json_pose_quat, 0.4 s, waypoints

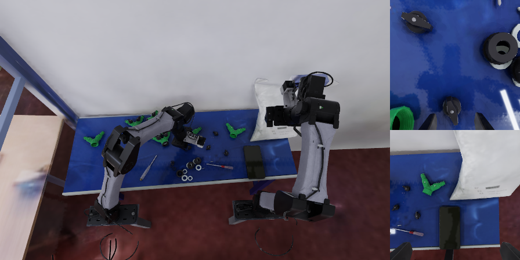R 277 -357 305, 46 0 -89, -2 -100 -1, 92. L 296 -12 31, -16 -27 -95, -92 39 4, 40. Camera -100 -39 951, 46 -1 -89, -3 -100 0
{"right": {"position": [0.277, -0.357, 0.305], "rotation": [0.002, -0.972, 0.010, -0.236], "gripper": 0.092}, "left": {"position": [0.296, -0.012, 0.031], "rotation": [0.142, 0.550, -0.820, 0.069], "gripper": 0.040}}

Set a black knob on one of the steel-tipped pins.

{"left": {"position": [0.297, -0.015, 0.038], "rotation": [0.116, 0.691, -0.706, 0.104], "gripper": 0.039}}
